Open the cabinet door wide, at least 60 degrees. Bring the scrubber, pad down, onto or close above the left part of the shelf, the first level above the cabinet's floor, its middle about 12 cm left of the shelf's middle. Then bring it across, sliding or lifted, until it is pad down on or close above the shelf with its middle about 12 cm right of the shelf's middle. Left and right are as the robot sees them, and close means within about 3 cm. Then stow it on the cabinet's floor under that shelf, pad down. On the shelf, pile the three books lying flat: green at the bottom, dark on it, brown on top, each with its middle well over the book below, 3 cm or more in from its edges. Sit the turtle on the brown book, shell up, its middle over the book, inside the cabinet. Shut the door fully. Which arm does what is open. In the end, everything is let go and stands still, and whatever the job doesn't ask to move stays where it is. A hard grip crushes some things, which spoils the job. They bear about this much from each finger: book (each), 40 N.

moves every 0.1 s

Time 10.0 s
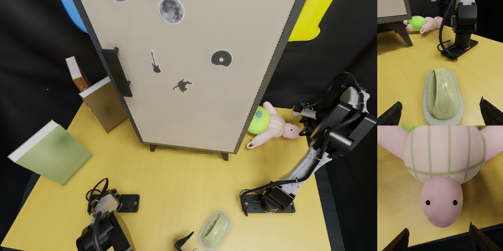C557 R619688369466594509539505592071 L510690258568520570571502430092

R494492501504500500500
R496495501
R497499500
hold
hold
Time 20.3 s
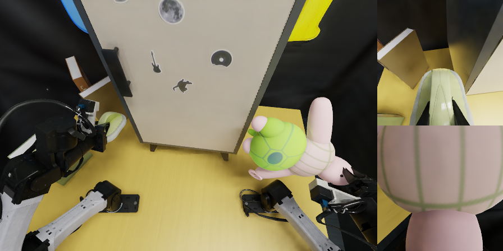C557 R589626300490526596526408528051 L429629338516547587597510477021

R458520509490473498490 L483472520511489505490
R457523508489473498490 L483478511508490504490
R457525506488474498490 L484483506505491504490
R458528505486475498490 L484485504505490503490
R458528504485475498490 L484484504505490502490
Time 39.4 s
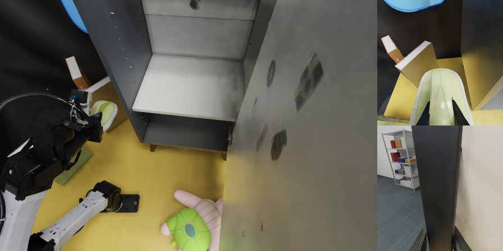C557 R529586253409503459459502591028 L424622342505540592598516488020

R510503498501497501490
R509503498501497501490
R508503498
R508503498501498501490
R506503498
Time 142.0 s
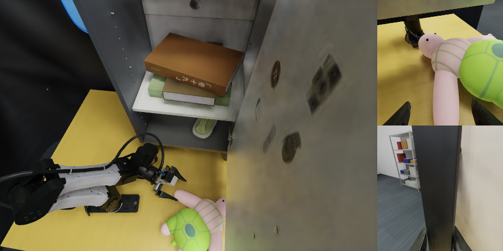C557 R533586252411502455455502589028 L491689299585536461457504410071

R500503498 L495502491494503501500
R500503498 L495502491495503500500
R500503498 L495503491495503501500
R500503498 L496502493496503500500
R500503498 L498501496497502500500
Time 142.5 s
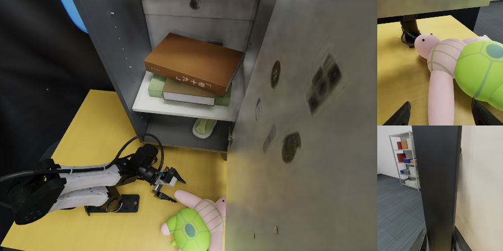C557 R533586252411502455455502589028 L490690297584535458455501411071

R500503498 L498501497
R500503498
R500503498
R500503498
R500503498
R500503498 L500508500500500501500
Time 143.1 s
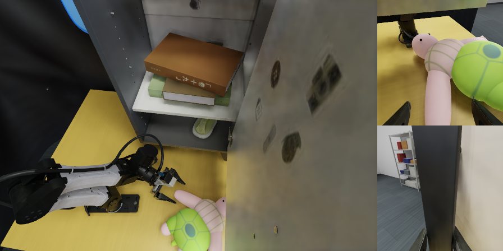C557 R533586252411502455455502589028 L490690296583534457454499411071

R500503498 L500516499499500502500
R500503498 L502518499
R500503498 L503516498499499502500
R500503498 L504513499500500500500
R500503498 L504514499500499501500
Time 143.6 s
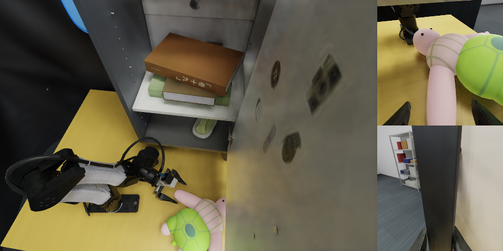C557 R533586252411502455455502589028 L491695297584533457455500411071

R500503498 L503516497
R500503498 L503516496
R500503498 L503517496
R500503498 L503517496
R500503498 L502513497
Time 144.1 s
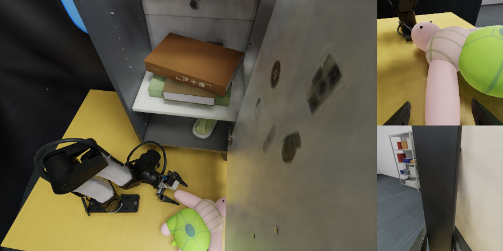C557 R533586252411502455455502589028 L492700297584533457455500411071

R500503498 L502512497
R500502498 L503510497
R500503498 L503511496
R500503498 L503512496
R500503498 L503512497
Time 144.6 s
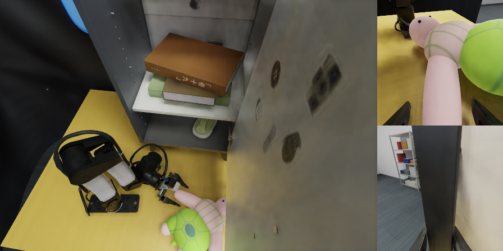C557 R533586252411502455455502589028 L493703296584533457455500411071

R500503498 L502510498
R500503498 L502509497
R500503498 L502507498
R500503498 L502507497
R500503498 L501505498
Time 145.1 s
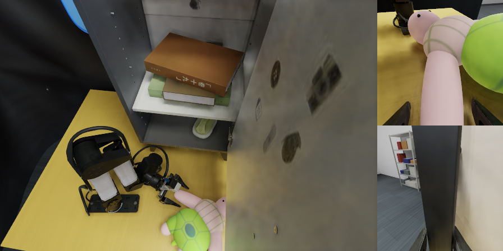C557 R533586252411502455455502589028 L493705296584533457455499411071

R500503498 L502503498
R500503498 L501503498
R500503498 L501503498
R500502498 L501503499
R500503498 L501502500
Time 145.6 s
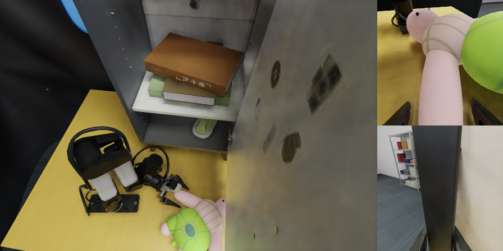C557 R533586252411502455455502589028 L493706296584534458455499411071

R500503498
R500503498
R500503498 L501500500501500500460
R500503498 L501500500500500500460
R500502498 L500500500500500499460
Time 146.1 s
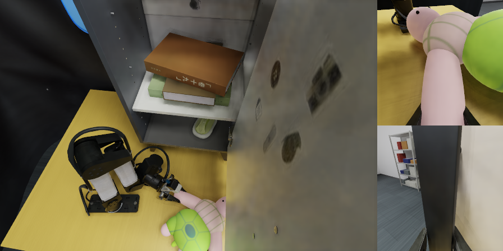C557 R533586252411502455455502589028 L493706296584535458456499410035

R500503498 L500499500500501499464
R500502498 L500499500500501500466
R500503498 L500499500500501500466
R500503498 L500499500501501499466
R500503498
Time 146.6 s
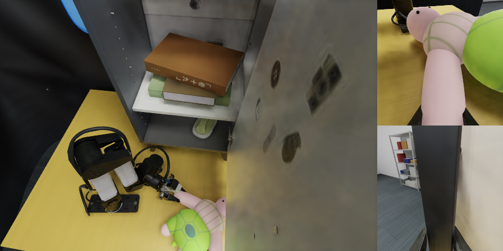C557 R533586252411502455455502589028 L493706296584535458456499410034

R500503498
R500503498
R500503498
R500503498
R500503498
R500502498
R500503498
R500503498
R500503498
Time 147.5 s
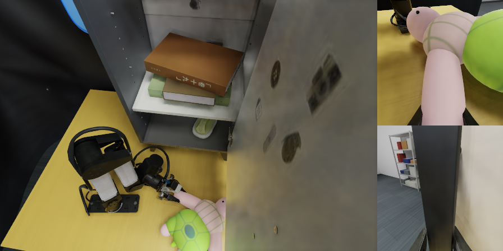C557 R533586252411502455455502589028 L493706295584535457455500411034

R500503498
R500503498 L503488502501500497490
R500503498 L505477503503500495490
R500503498 L506470504503499494490
R500503498 L508466505504499493490
R500503498 L508468506503499495490
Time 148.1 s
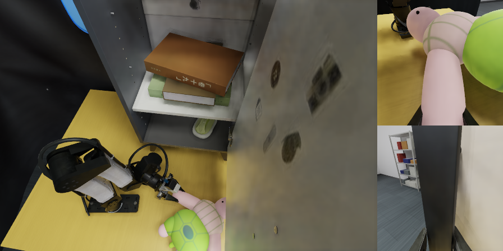C557 R533586252411502455455502589028 L492701295583535457454499411034

R500502498 L508467507503498495490
R500503498 L506467510505497495490
R500503498 L504469511506495497490
R500503498 L502470513507494498490
R500503498 L501470516508493498490
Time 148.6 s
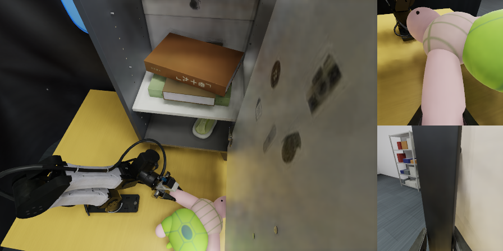C557 R533586252411502455455502589028 L490694294582540459456499410034

R500503498 L499470518509492498490
R500502498 L498470518510491498490
R500503498 L496468518511490498490
R500503498 L494466518511489498490
R500503498 L491462518512488498490
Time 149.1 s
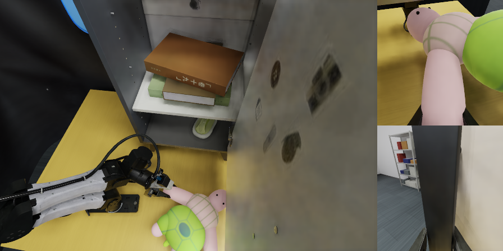C557 R533586252411502455455502589028 L484688297582548469464503407034

R500502498 L490458518512488497490
R500503498 L488449516512487496490
R500503498 L486442515513486495490
R500503498 L481436511512485495490
R500502498 L478432509511484495490
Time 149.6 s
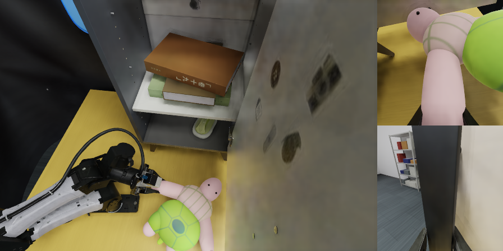C557 R533586252411502455455502589028 L475672298584553486475514404034

R500503498 L476428507509482494490
R500503498 L475427507508481493490
R500503498 L477426508506481491490
R500503498 L478426511504480490490
R500503498 L480425514502479488490
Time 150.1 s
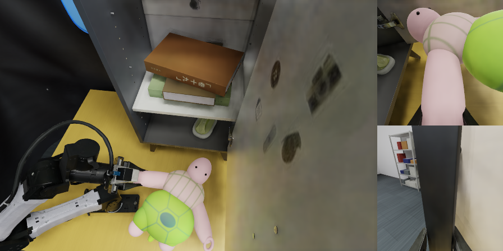C557 R533586252411502455455502589028 L465645298588548506493526404034

R500503498 L482425515500479487490
R500503498 L485426518499479487490
R500503498 L486427519498479487490
R500503498 L488426522497479486490
R500503498 L489426525497479485490
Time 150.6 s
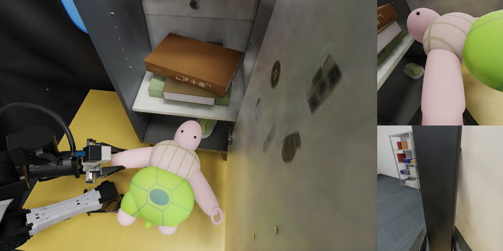C557 R533586252411502455455502589028 L460616302591535523514528405034

R500503498 L492429530496477486490
R500502498 L493433536495474486490
R500502498 L496441544493469488490
R500502498 L498448545493468489490
R500503498 L502455545492468490490
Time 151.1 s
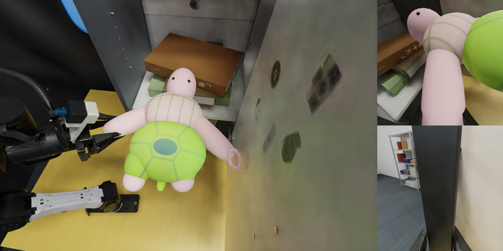C557 R533586252411502455455502589028 L462594313586527543538522410034

R500503498 L502459547493466490490
R500503498 L502462549493463490490
R500503498 L500463551494461489490
R500503498 L501466547494462488490
R500503498 L501469543495463487490
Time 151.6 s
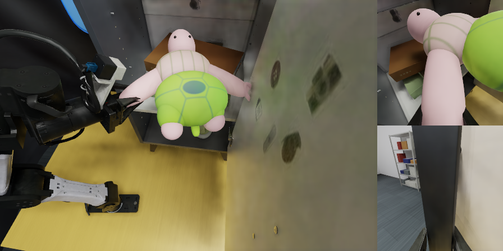C557 R533586252411502455455502589028 L470585329566531568567517427034

R500503498 L501473540496464487490
R500503498 L501475538498464486490
R500503498 L499478538499465486490
R500503498 L498482537500465486490
R500503498 L491484536501467485490
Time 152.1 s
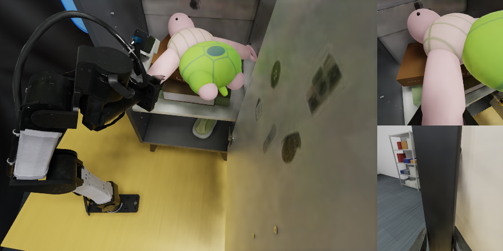C557 R533586252411502455455502589028 L480583343541535584587514452034

R500503498 L485486536503469486490
R500503498 L480486533504474487490
R500503498 L478485528504480487490
R500502498 L480484524505485487490
R500503498 L483488522505488489490
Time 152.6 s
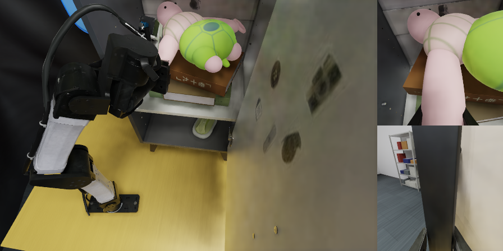C557 R533586252411502455455502589028 L480583354526531591595507470034

R500503498 L485497520503491493490
R500503498 L485498519502493495490
R500503498 L484499516503495495490
R500503498 L485499514503495495490
R500502498 L483503509503496496490
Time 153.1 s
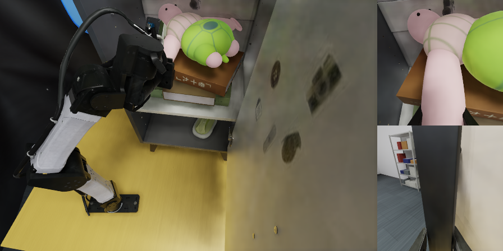C557 R533586252411502455455502589028 L481589362524532592596506473034

R500503498 L483502505503495495490
R500503498 L483500502503495495490
R500503498 L482497501504494495490
R500503498 L482495502504494494490
R500503498 L482497502503494495490
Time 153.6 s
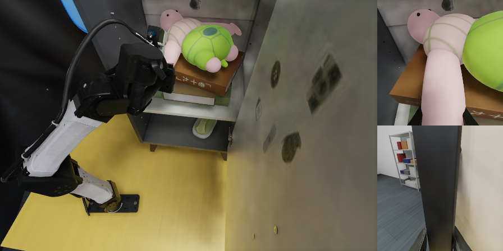C557 R533586252411502455455502589028 L481593363526531592596504472034

R500503498 L482498502503494496490
R500503498 L483500503503494497490
R500503498 L483502503502493498490
R500502498 L484500503502493499490
R500503498 L484499503502493499490
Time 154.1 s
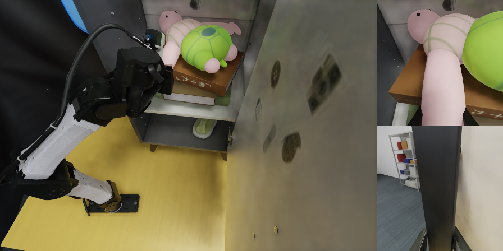C557 R533586252411502455455502589028 L480594363527529592596502471034

R500503498 L484499503502493499490
R500503498 L484499503502493500490
R500503498 L485498503501493500490
R500502498 L485498504501493500490
R500503498 L485498503501494500490
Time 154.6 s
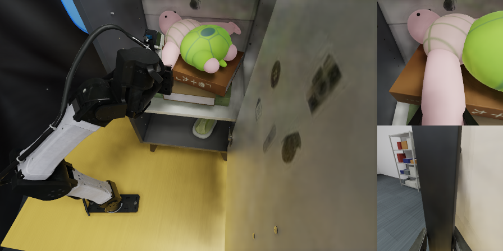C557 R533586252411502455455502589028 L480594363526529592596502472034

R500502498 L486498503502494500490
R500503498 L490498503501495500490
R500503498 L496498502501497500490
R500503498 L500498501
R500503498
